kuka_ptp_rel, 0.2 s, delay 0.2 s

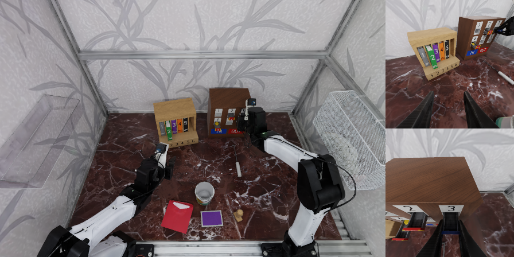R joints 16 106 75 3 13 8, 533 -194 186, 89 1 -45, 0 -100 -2, 28. L joints -27 64 26 18 -7 -3, 328 159 167, 88 -32 -35, -33 -94 0, 51. Camera -119 59 889, 64 0 -77, -1 -100 0

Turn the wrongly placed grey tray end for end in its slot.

R: PTP_REL {A1 0.01, A2 -0.12, A3 -0.13, A4 -0.02, A5 -0.01, A6 0.07}
R: GRIP(0.0)
L: GRIP(51.6)
